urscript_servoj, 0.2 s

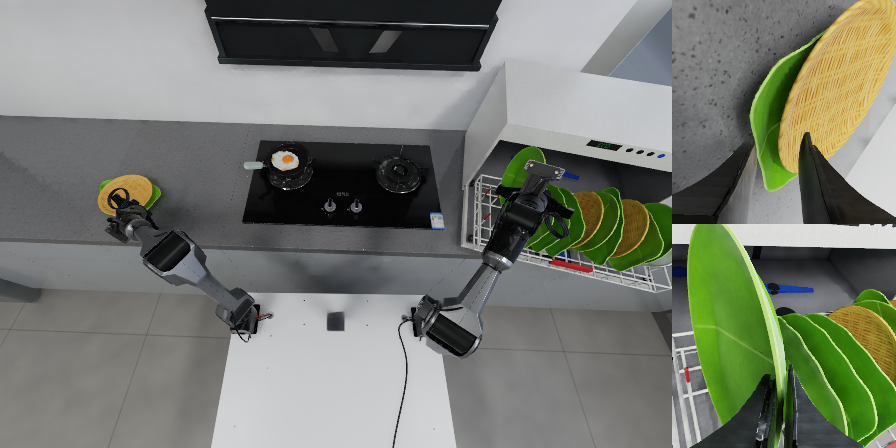R joints -34 60 -79 -13 53 0, 230 -492 299, 61 -65 -46, -61 -75 24, 5. L joints 56 103 -71 -43 22 -52, 310 671 54, 58 47 -66, 38 57 73, 26. Camera -177 6 865, 48 0 -88, 1 -100 1
servoj([-0.5975, 1.0446, -1.3747, -0.2311, 0.9190, 0.0008]) # right
rq_move(242) # right
servoj([0.9781, 1.7988, -1.2449, -0.7469, 0.3913, -0.9113]) # left
rq_move(188) # left

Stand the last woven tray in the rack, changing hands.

servoj([-0.6516, 1.0613, -1.3802, -0.2888, 0.8400, -0.0329]) # right
rq_move(255) # right
servoj([0.9865, 1.7726, -1.2386, -0.7715, 0.4068, -0.9141]) # left
rq_move(189) # left
